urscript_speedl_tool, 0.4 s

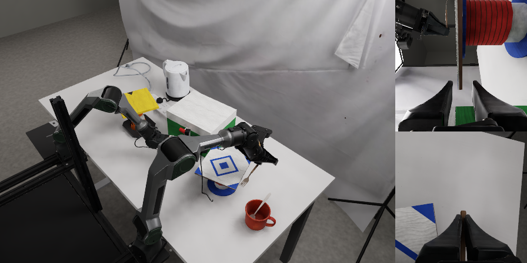R 231 875 793, 37 88 29, 78 -12 -62, 5. L 25 926 911, 97 0 -23, 0 100 0, 26. Camera 1037, 0 68 74, 100 0 0

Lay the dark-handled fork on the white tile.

speedl(in_tool([0.002, -0.071, 0.001, 0.22, -0.09, -0.15]), a=5) # right
rq_move(255) # right
speedl(in_tool([0.001, 0.000, 0.000, 0.00, 0.01, 0.00]), a=5) # left
rq_move(189) # left
